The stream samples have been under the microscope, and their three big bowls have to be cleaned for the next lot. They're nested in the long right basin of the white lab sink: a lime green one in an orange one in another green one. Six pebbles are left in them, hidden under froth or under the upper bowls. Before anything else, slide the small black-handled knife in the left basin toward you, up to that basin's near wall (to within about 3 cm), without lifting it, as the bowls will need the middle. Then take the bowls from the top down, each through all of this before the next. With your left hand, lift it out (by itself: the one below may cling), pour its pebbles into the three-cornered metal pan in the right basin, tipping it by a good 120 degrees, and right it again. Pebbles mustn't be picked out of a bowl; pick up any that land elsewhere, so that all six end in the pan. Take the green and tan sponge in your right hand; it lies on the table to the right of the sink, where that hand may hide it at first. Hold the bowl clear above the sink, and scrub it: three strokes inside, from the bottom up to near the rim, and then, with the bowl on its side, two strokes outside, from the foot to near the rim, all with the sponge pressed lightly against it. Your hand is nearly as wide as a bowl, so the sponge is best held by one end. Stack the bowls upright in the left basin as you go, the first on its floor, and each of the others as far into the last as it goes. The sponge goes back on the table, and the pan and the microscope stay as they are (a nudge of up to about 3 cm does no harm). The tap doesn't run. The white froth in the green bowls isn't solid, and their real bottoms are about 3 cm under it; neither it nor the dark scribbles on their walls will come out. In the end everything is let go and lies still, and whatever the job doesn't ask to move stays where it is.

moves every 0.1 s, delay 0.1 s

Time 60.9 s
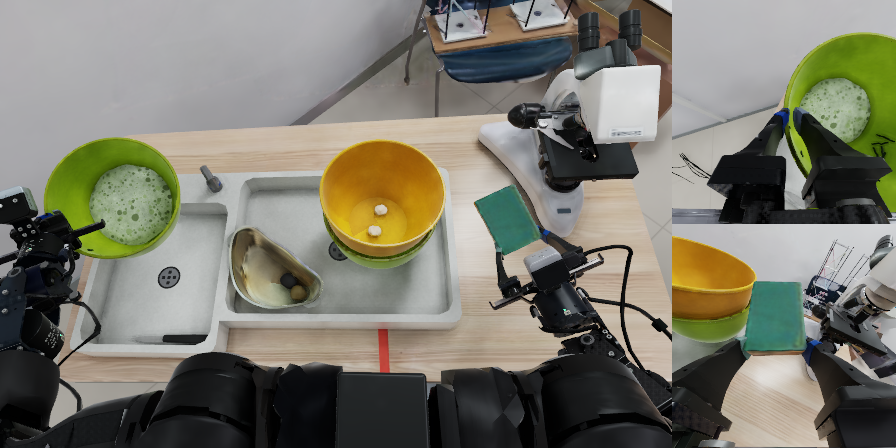C564 R554667318473520594589469532055e586622229 L365651325459549577590509543006e410612240

L492518475495493492495
L493524471494492491495e508518488
L493525470494493491495e509521488
L496514484498496494495
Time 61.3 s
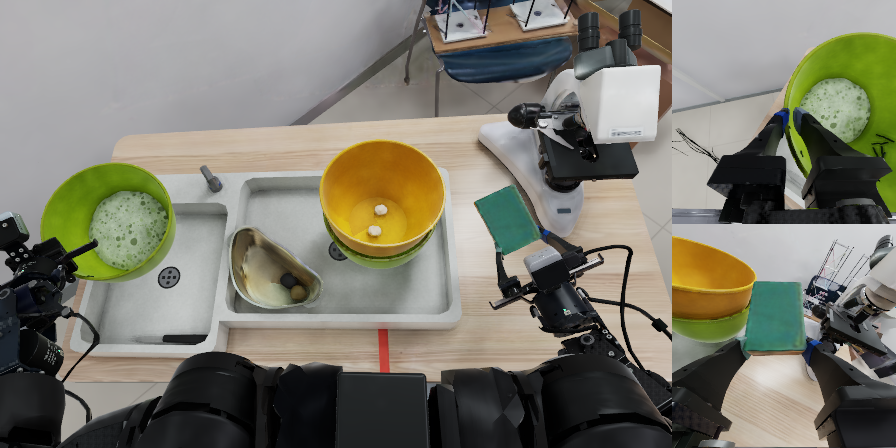C564 R554667318473520594589469532055e586622229 L363661313458561568586503551006e412616236

L496511486498496496495
L497516481497495494495
L497525473495494492495e508514492
L498518480496496495495e508514495
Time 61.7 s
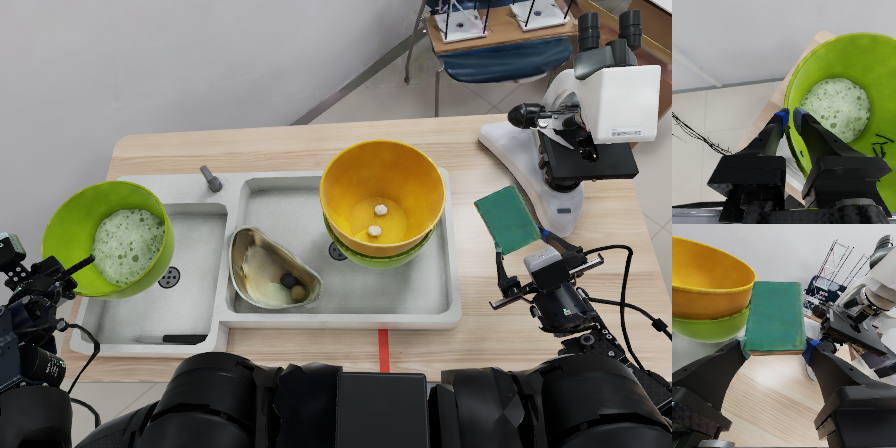C564 R554667318473520594589469532055e586622229 L361667306459568561583500555006e414620233

L499518488499497497495
L500517494500498498495
L501522491499498497495
L501523492
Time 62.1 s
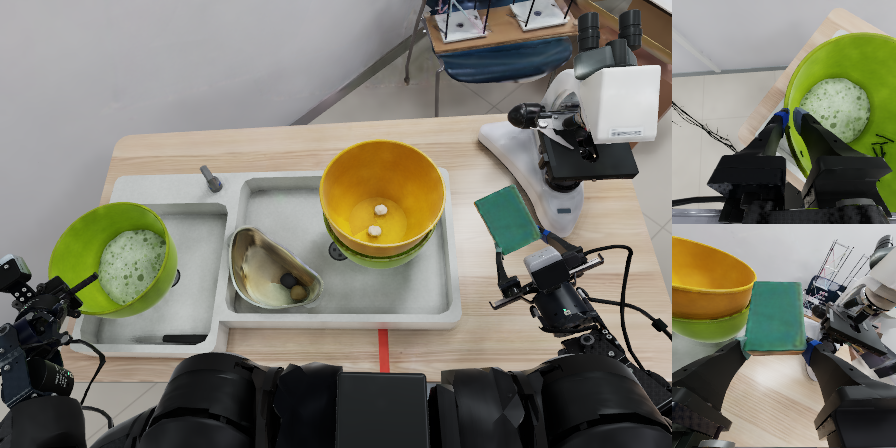C564 R554667318473520594589469532055e586622229 L361675301460571558581498559006e416624233

L500517499
L500513501
L500510502
L500506501
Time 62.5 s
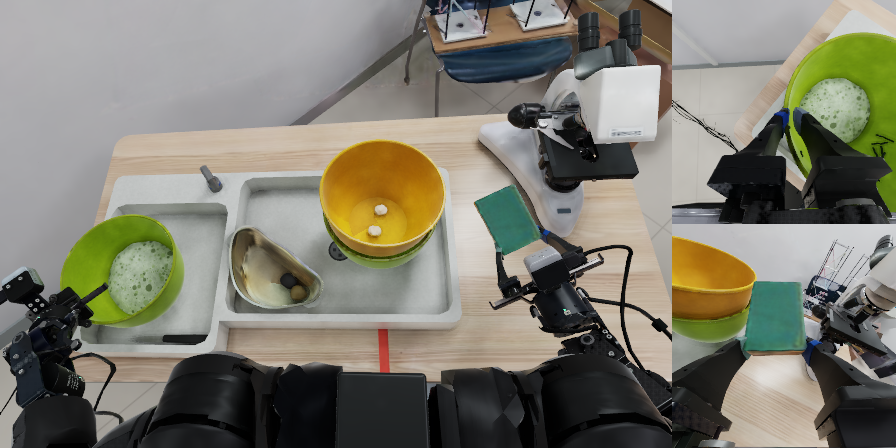C564 R554667318473520594589469532055e586622229 L361680300460571558581498559006e417626234

L501506501
L500506502
L500507502
L501508501
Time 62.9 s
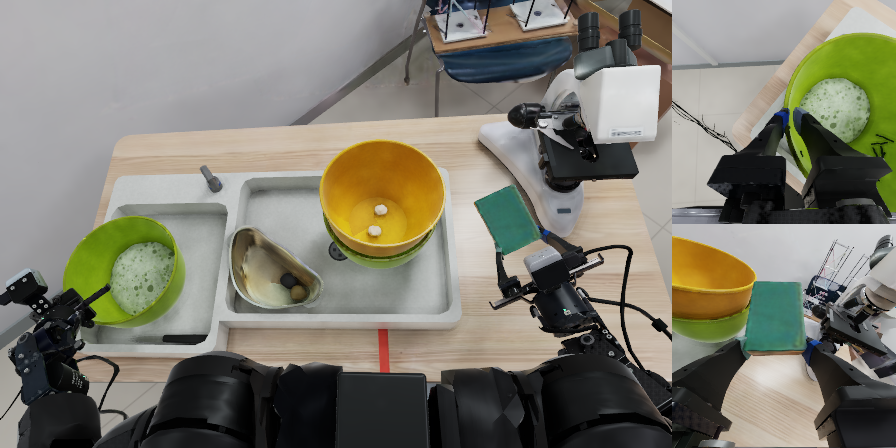C564 R554667318473520594589469532055e586622229 L361683301460571558580497559006e417627235

L501507501
L501505500
L501504499
L501503499
